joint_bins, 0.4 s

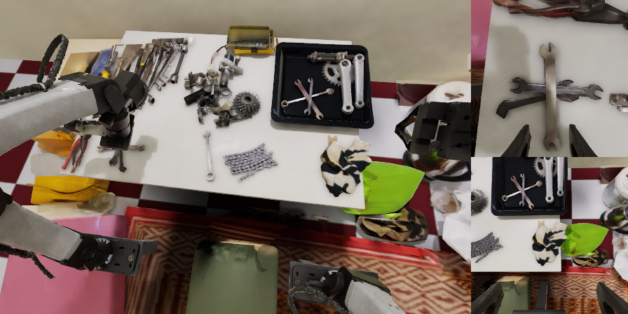R joints -14 77 97 -83 -6 -12, 274 -347 308, 47 1 -88, 0 -100 -1, 93. L joints -11 107 71 -63 -25 -109, 303 314 57, -5 45 -89, 99 10 -1, 40. Camera 102 -84 618, 32 9 -94, 12 -99 -6

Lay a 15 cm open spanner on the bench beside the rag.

128 128 128 128 128 128 255 131 136 120 143 127 129 111
